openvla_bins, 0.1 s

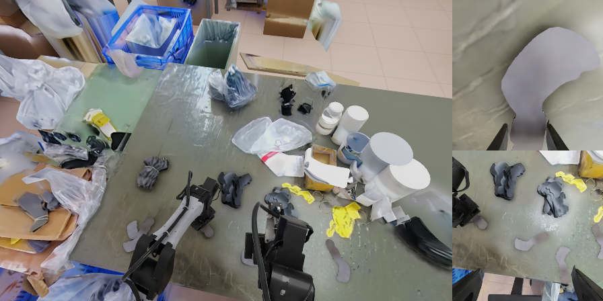R 117 246 618, 3 6 100, 100 4 -3, 92. L -99 300 920, -5 61 79, 71 -53 46, 37. Camera 963, 0 -54 -84

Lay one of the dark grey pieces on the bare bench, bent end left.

128 128 128 128 128 128 255 137 139 125 128 111 103 71
